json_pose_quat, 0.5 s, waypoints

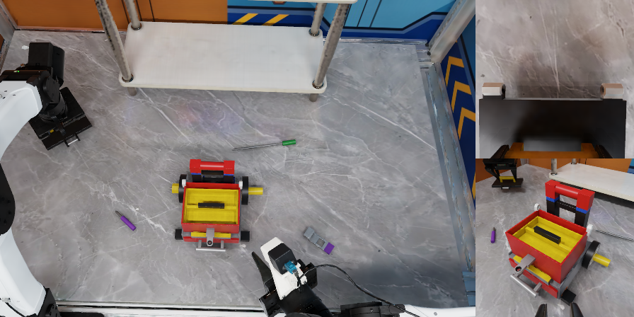R 123 -94 160, 77 54 -34, 57 -82 1, 18. L 439 360 60, 28 25 -93, 62 -79 -3, 61. Camera -43 -40 890, 43 -1 -90, 2 -100 2
{"right": {"position": [0.123, -0.094, 0.160], "rotation": [0.170, -0.781, -0.247, -0.548], "gripper": 0.018}, "left": {"position": [0.439, 0.360, 0.060], "rotation": [0.073, -0.929, -0.318, -0.173], "gripper": 0.061}}

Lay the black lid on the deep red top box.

{"right": {"gripper": 0.019}, "left": {"position": [0.367, 0.341, 0.197], "rotation": [0.069, -0.933, -0.297, -0.193], "gripper": 0.049}}
